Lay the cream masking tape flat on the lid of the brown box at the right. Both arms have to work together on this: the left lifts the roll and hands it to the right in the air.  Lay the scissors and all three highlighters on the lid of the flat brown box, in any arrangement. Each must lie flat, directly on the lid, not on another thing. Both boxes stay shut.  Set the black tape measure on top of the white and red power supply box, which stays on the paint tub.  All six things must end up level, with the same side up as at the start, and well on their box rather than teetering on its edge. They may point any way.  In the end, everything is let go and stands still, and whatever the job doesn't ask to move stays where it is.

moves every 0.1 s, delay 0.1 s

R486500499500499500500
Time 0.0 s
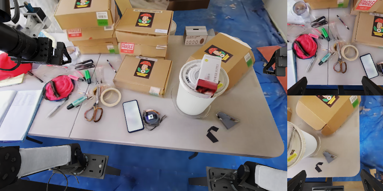C559 R596582316505590543599500488095 L424580334504588548599502489095

R472500499500497500500
R448500497499490500500
R434499493499485500500
R424499490498478500500
R421500488497475500500
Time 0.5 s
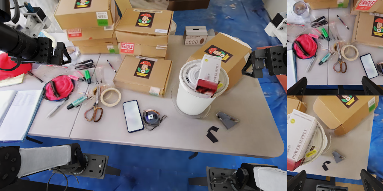C559 R577581317497590543600501506095 L424580334504588548599502489095

R420500489497471499500
R419500491497469498500
R419499494497466497500
R418500495497464497500
R418501494497461497500
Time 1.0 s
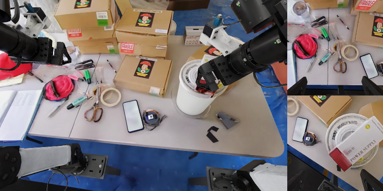C559 R537582314478592533584500554095 L424580334504588548599502489095

R417503492497459497500
R422520490497457497500
R427536489497457497500
R449559489498458497500
R463573493499460498500
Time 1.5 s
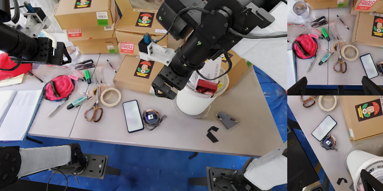C559 R507591312470594515546500589095 L424580334504588548599502489095

R479578496500464499500
R483570500502467503500
R485561504503475506500
R486556504503483506500
R488547505503490506500
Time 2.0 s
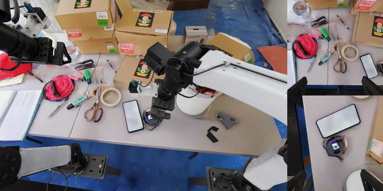C559 R505622309472596502513502599095 L424580334504588548599502489095

R489541505502494505500
R491531505501496505500
R492524504501498504500
R495515502500498503500
R496509500
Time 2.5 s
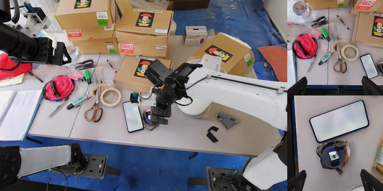C559 R503634310469595503509500600095 L424580334504588548599502489095

R498506499
R499506497
R501506496497499500500
R501507495496499500500
R502506495497499499500
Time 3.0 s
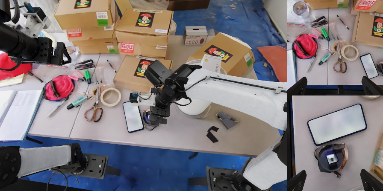C559 R502634311467594504509499600095 L424580334504588548599502489095

R501504497
R501502498
R501500498
R501500498
hold
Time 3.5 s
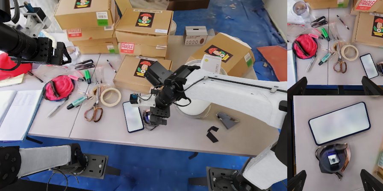C559 R502635310467594502508500600095 L424580334504588548599502489095

hold
hold
hold
hold
hold
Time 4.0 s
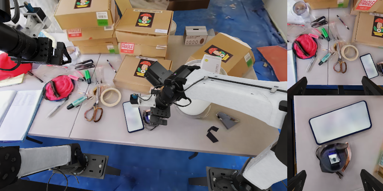C559 R502636310468595502508501600095 L424580334504588548599502489095

R495510502
R490520503
R491532504500501500500
R492539504
R493533503
R491524505503502503500
R490514506504502504500
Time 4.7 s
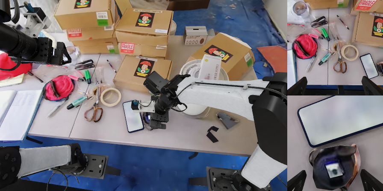C559 R502649310470596499508504600095 L424580334504588548599502489095

R490510506503501504500
R491507505503501503500
R493506503
R494504501
R495502501
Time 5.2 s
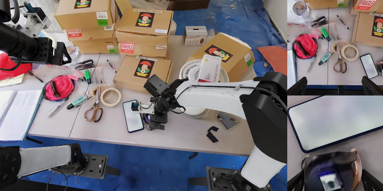C559 R501652311468595502509501600095 L424580334504588548599502489095

R495502501
R495502501
R496502500
R497502500500501500494
R498501500500501500494
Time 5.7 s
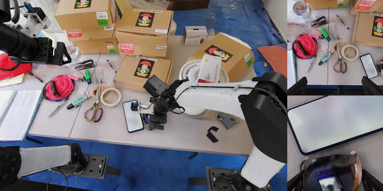C559 R500653311467594502509501600093 L424580334504588548599502489095

R499500501500501500489
R500499501500500500489
R500499501500500500489
R500499500500500499489
R500499501500500499489
